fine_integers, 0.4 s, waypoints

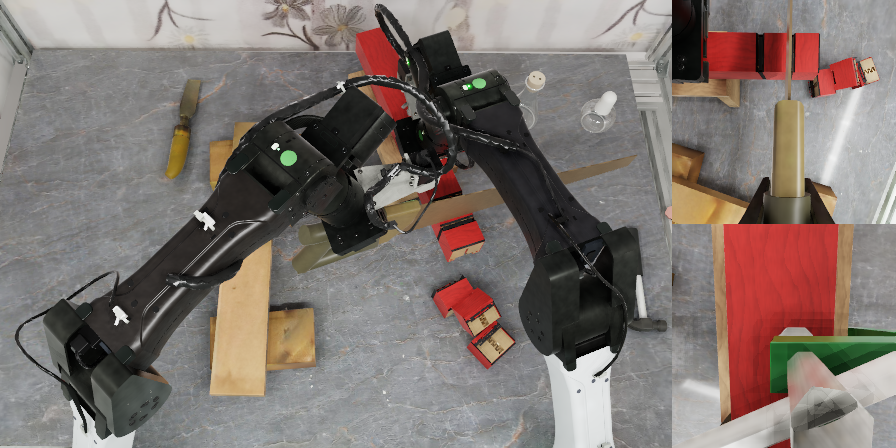R 487 -117 124, 31 11 -94, 33 -94 0, 50. L 319 -36 225, 14 -39 -91, -94 -34 1, 24. Camera -1 -1 958, 40 1 -92, 1 -100 -1
48747,-11709,12433,-29969,-5150,-5147,4994,31870,-3622,22546,23345,-16348,4992,2400

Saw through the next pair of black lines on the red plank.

48750,-11790,11661,-30021,-5124,-4996,862,28801,2343,20546,23867,-16949,3454,0
